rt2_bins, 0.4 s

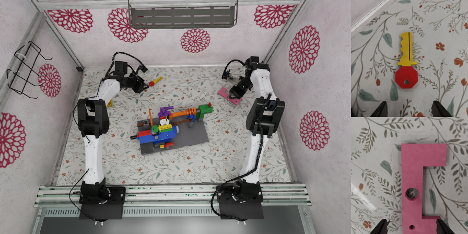R 506 -346 58, 15 21 -97, 77 -63 -2, 48. L 593 151 45, 44 -57 -70, -79 -61 0, 49. Camera -42 -35 905, 44 1 -90, -1 -100 -2

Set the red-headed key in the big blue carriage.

0 128 128 128 128 128 128 121 137 121 116 127 132 130 118
